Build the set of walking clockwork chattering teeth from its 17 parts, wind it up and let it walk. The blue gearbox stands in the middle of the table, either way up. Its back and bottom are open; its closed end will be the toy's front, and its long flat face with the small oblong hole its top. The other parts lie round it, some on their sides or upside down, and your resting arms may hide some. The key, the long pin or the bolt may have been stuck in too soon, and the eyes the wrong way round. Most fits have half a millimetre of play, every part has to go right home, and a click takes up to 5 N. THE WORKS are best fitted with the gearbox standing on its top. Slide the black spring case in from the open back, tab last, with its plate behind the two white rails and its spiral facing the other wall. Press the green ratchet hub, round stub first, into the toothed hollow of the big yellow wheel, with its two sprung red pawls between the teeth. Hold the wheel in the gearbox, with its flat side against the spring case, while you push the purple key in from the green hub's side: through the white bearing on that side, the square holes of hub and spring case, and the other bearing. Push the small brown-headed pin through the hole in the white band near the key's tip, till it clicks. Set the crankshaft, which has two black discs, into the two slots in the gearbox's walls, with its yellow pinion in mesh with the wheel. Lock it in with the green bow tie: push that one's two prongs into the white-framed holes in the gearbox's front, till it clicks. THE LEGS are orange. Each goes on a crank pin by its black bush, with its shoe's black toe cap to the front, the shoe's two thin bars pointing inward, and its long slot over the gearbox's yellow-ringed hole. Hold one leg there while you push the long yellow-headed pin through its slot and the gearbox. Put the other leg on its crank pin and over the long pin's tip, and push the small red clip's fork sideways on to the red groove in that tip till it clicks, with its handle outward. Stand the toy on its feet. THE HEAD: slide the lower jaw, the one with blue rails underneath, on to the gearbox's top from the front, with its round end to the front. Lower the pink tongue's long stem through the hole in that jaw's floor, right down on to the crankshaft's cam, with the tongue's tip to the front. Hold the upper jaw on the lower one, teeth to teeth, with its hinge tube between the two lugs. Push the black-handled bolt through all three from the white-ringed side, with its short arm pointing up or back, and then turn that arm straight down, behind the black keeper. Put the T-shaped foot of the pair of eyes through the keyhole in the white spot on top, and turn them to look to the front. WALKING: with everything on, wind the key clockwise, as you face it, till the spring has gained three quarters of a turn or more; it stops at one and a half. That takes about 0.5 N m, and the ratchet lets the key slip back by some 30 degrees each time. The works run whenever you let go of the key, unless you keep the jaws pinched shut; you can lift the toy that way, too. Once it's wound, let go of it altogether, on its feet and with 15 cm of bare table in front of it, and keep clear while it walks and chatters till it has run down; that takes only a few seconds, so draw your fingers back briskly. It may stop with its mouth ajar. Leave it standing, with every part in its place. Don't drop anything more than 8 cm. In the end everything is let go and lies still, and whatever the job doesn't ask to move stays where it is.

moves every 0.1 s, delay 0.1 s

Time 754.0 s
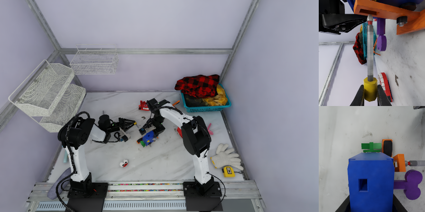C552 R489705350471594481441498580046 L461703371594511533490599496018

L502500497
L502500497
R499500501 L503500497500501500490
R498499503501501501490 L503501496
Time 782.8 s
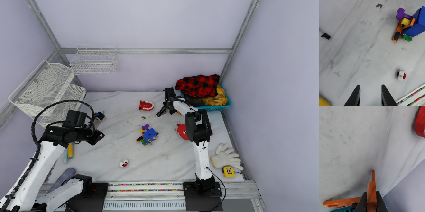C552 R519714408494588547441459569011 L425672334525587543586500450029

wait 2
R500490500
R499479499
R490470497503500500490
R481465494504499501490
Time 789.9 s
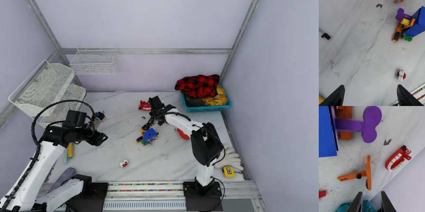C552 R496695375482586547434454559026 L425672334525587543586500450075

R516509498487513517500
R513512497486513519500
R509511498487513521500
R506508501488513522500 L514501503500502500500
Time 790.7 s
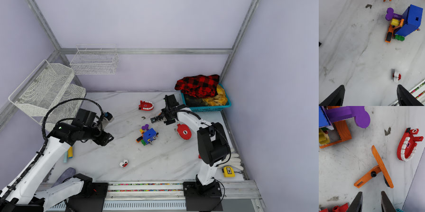C552 R507700376466586537471453583026 L434674335528588538581500441075

R499504502493508518500 L536506518502500501500
R500504503493508518500 L537507518502500501500
R501505503493508517500 L539508518502501501500
R498502503495506514500 L526504514
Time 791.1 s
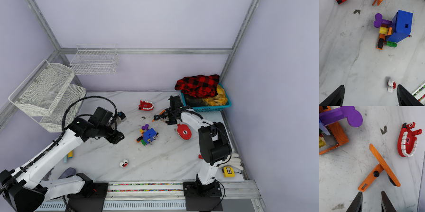C552 R509702377457583535487455589026 L448677338528589535576501435075

R498503502495506514500 L526505514502500501500
R499505502494506514500 L529506514502501501500
R502507503493507516500 L538510516501503502500
R501505503494505513500 L528510512
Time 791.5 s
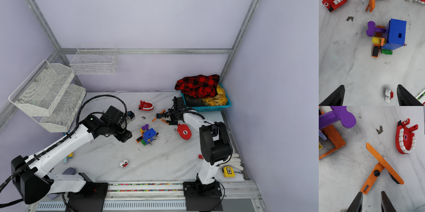C552 R511703378451580536499458591026 L458680341529590534573503432075

R500507503494505513500 L526511512501501501500
R499510502493506514500 L528510512502501501500
R501514501492507516500 L537513514502503501500
R501513501493505513500 L528511511
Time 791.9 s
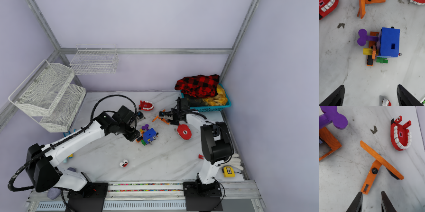C552 R513704379446575537510462592026 L467684344529590532569503428075

R501513503493505513500 L527513511501501501500
R500515503492506514500 L528513512501501501500
R501519502491506515500 L533515513501502501500
R501519501491505513500 L525514509
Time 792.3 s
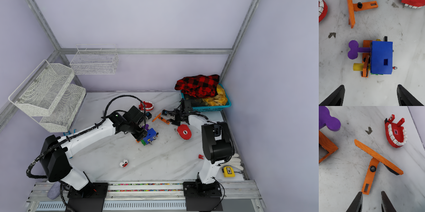C552 R515705380441571539521466592026 L477689347529591530566504425075

R500518501492504513500 L519513507501501502500
R499516501493504512500 L516509507
R500517501492504512500 L517508508501501501500
R500516501493504511500 L514510506
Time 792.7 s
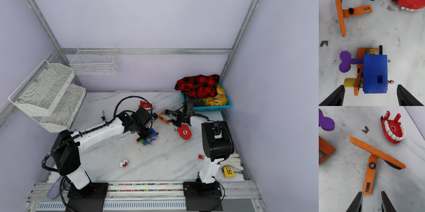C552 R517708380437567540530473592026 L484693349529591529563505423075

R499515501493503510500 L511510505
R498513499494501509500 L508507502500500501500
R498514499494501509500 L506504501
R499517499494502509500 L503502501
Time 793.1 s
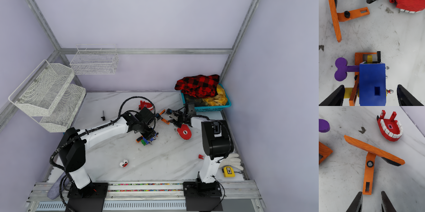C552 R518709381435564541535478591026 L487696350529591529562505422075

R500519499493502509500 L502502501
R501519499493503510500 L501503500
R500516499494502508500 L501503500
R498513498495500507500 L501503500
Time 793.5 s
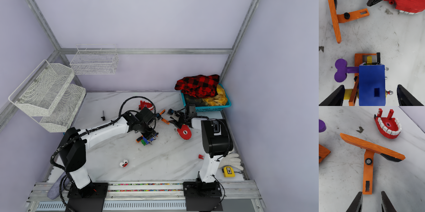C552 R520712382433561542540482590026 L488696351530591529562505422075

R496510498496499505500
R496510498496498504500
R497511497496498504500
R497511497496498504500
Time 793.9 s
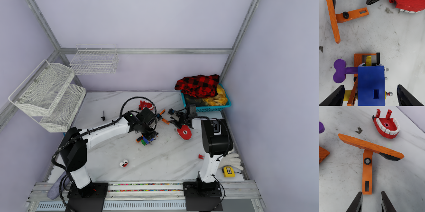C552 R520712382432560542542484589026 L488696351529591529562505422075

R498509498497499503500
R498504499
hold
hold
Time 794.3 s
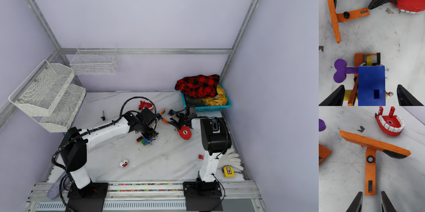C552 R519715381430559540541488590026 L488696351529591529563505422075

hold
hold
hold
R494507502499501499523 L502508502
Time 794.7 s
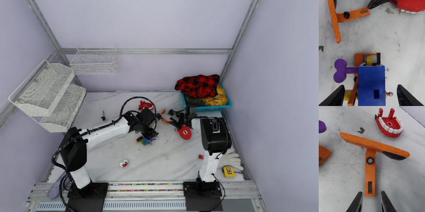C552 R519714381430559540541487590026 L488696351529591529563505422075

R489511503499502499523 L505514504
R490511504500502499513 L505516504501500500500
R490510506 L504518504
R492508508501503498500 L503516503
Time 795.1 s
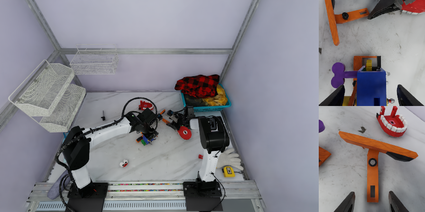C552 R516717382429558539541489591049 L490699352529591530563505422075

R493508509501503498500 L501518502
R493506509501503498500 L499520500
R496502509502502498500 L497518498
R497500510503502498500 L497517498
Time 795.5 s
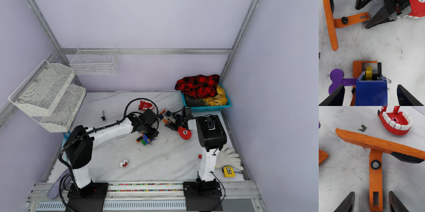C552 R514720382429559539542491590049 L492701354530590531563506422075

R496500511503502498500 L497516499
R494501512503502498500 L497518499
R494501512503502498500 L497519499498500503500
R496498512504502498500 L496516498498500503500
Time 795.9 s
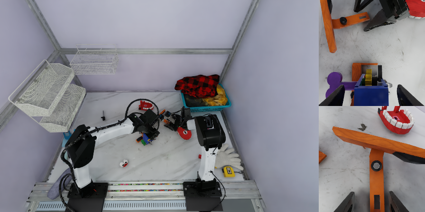C552 R513722382429559539542491590049 L493703355530590531563506422075

R498496511504502498500 L495513497
R499495511504502498500 L495509497
R499495510503501498500 L495508497
R499495509503501498500 L495508497
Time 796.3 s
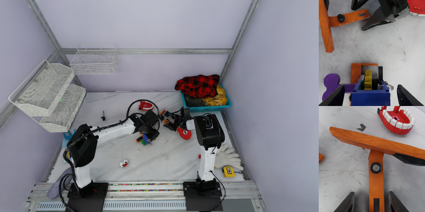C552 R512722383429559539543491590049 L493705355529591531563506422075

R499496509503501498500 L495507497
R500498506502501498500 L496506497
R500499503 L498503499
L498502499
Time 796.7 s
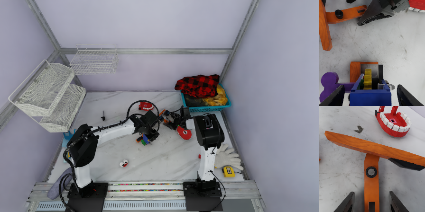C552 R512721385430559541543489589049 L492706354528591530563506422075

hold
R500500500500500499460 L499500500500500500460
R500500500500500500460 L500499501501500500460
R500500500500500500470 L500499501501500500460
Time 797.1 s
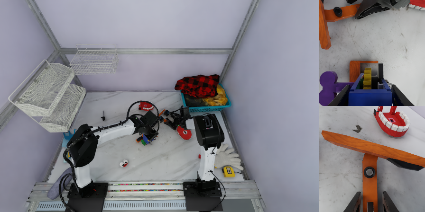C552 R512721385431559542544488589026 L491707354528591530563506422052

R500500499500500500482 L500499501501500499460
R500500499500500500482 L500499501500500499460
R500500499500500500482 L500499500500500499460
hold
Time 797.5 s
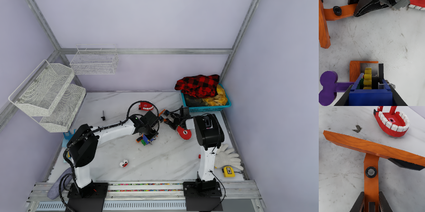C552 R512721385431559542544488589020 L491707354528591530563506422046

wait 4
R500489499 L500492500500499500490
R500478499 L500484500500497500490
R499470497495501501490 L497482501500491500490
R498461496492502503490 L495480502500484500490
R497460495487504505490 L494479503500479499490
R496465491481505507490 L495477504501475498490
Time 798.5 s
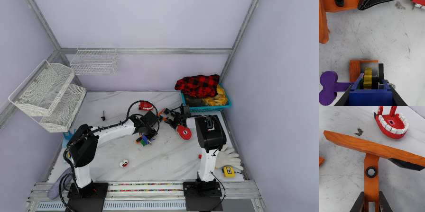C552 R512716385432561540545492589020 L490707354524592531569506428046

R495473486476506508490 L495475506502473498490
R494478482473506509490 L496473507502472497490
R494479479472507509490 L496473508503471497490
R493477479472507510490 L496474509503470497490
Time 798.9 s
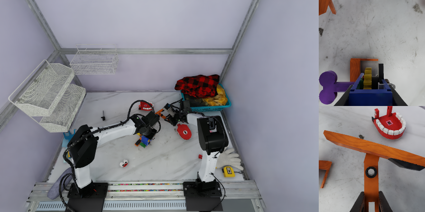C552 R511711383431565532551512585020 L487705353515593534584506446046

R493476479472507510490 L495477509503470498490
R493475480472507510490 L494479508503470499490
R493477479472507509490 L492480508503470499490
R494479479472508509490 L491480507503470500490
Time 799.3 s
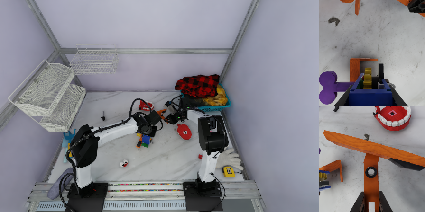C552 R510707379430568521556536574020 L486702355507593537595505470046

R494483477471508508490 L490479507503470500490
R494485477470509508490 L489479506503471500490
R494486478470509508490 L488479504502471501490
R493488478469509507490 L487480503502471502490
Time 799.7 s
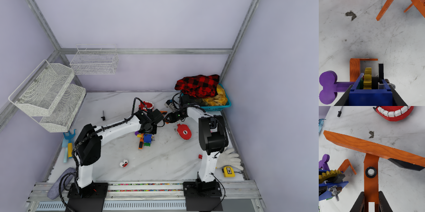C552 R510703375428568511561554558020 L484700356497593537600504496046

R493490478469509507490 L487480503502470502490
R494492478468509507490 L485481502502470502490
R494493477468509506490 L483481500501471503490
R494493478468509506490 L482481500501471504490
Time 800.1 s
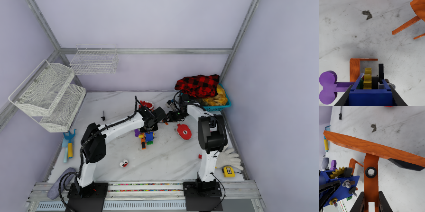C552 R509701372426567502563568537020 L483698358488593535597504523046

R494493479468509505490 L481482500501472504490
R494492479468509505490 L480484499501473504490
R494493479468510505490 L481492497501479505490
R494493479468510505490 L482499497500485505490
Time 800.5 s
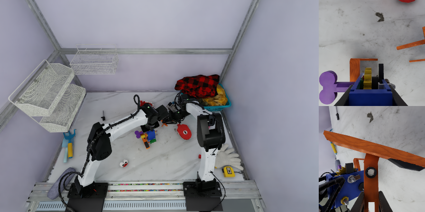C552 R508701368425565492564576512020 L483697358482593531589502546046

R494493480468510504490 L484498498501490505490
R494493481468510504490 L486495499501494505490
R494493481468510504490 L486494499501496505490
R494494481467511503490 L486494499500497506490
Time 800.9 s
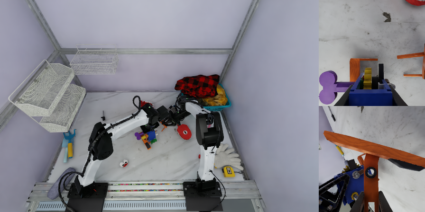C552 R507701365423562483564576486020 L482698358479593530585502553046

R494494482467511503490 L486494499500498506490
R494495484467511503490 L486493499500498506490
R494495484467510502490 L487493499500498505490
R494496485467510502490 L490493500500499504490
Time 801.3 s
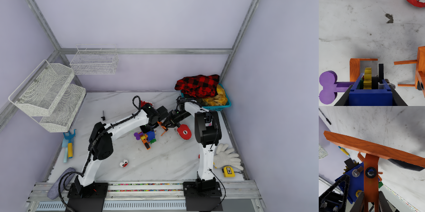C552 R506702362421557476561569461020 L480698358477593530584504554046

R494497485467511501490 L494494500
R494498485467511501490 L499494501
R493500486467511500490 L501496500
R492502487467510500490 L502498500
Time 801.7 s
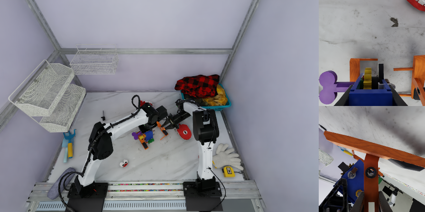C552 R505705360420552470558555440020 L478697358473592529583507555046

R487499488468509497490
R483494489470507496490
R484491490475505496490
R486488490479505496490
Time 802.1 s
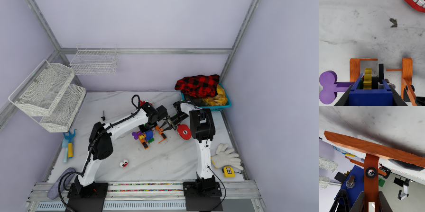C552 R502707358420548464556538426020 L478696358473592529583506555046

R490488490481505497490
R492489491482504497490
R491488492483503497490
R491489492483503497490
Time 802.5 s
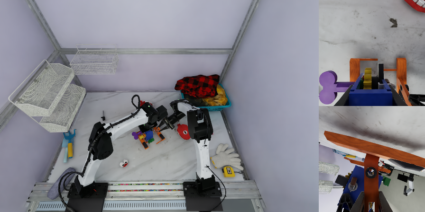C552 R498706358421548462555528422020 L478696358473592529583506555046

R491491490483502496490
R494492489484502497490
R497493490486502498490
R501494490488502499490
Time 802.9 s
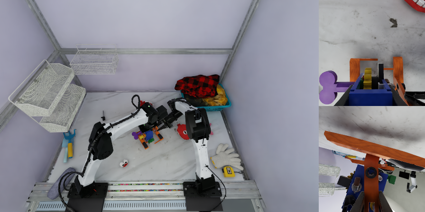C552 R495704358422548459556522420020 L478696358473592530583506555046

R501495492489502500490
R501495492490502500490
R501495493491502500490
R501495493492502500490
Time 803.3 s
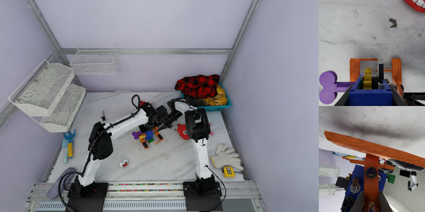C552 R495704357423547458556518419020 L478696358474592530583506555046

R501495495494501501490
R501496497495501501490
R500498498
hold
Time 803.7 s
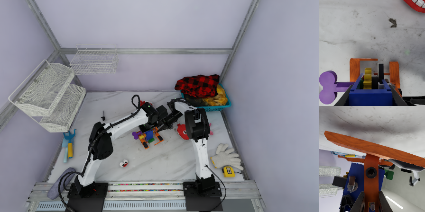C552 R495703355422544455555513417020 L478696358474592530583506555046

hold
hold
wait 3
R502498499498499498490
R503495497495498495490
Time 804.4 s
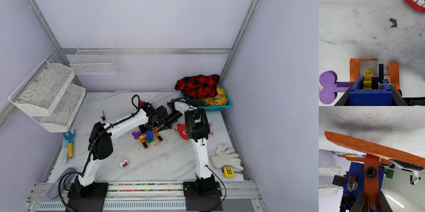C552 R495703355422544455554512417020 L478696358474592530583506555046

R503495497495498496490
R503499496496499496490
R504503495497499496490
R504505496498499496490
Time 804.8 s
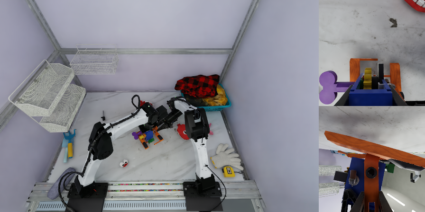C552 R495700356422543454554510417020 L478696358474592530583506555046

R504505496498499496490
R504505496498499496490
R503505496498499497490
R502504497
R502503498
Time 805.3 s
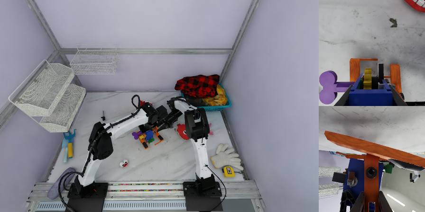C552 R496701355423544453555508417020 L478696358474592530583506555046

R501503498
R501502499
hold
hold
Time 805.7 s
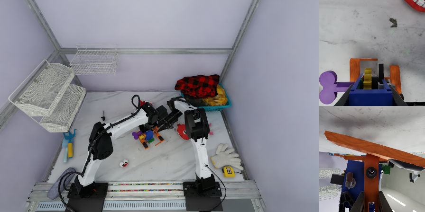C552 R496702354424544452556506417020 L478696358474592530583506555046

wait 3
R498501499
R497501498498501501490
R497501498
R497500500
R496499500
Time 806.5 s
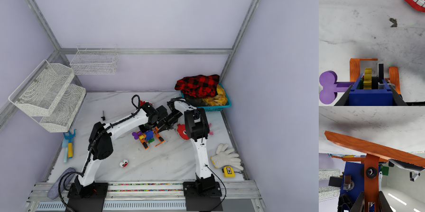C552 R496702354424544452555504417020 L478696358474592529583506555046

R494498500
R493498500
R492497500502500503490
R491496500502500503490 L501499501501499499490
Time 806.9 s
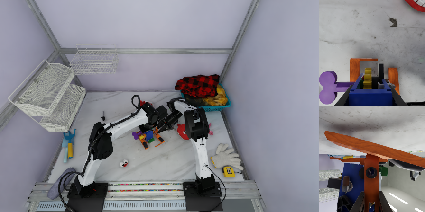C552 R496703353425544451555502417020 L478696358474592529583506555046

R491495500502500504490 L503499502
R492495501502501504490 L503499502
R493495501502501504490 L503499502
R493495502502501504490 L503499503
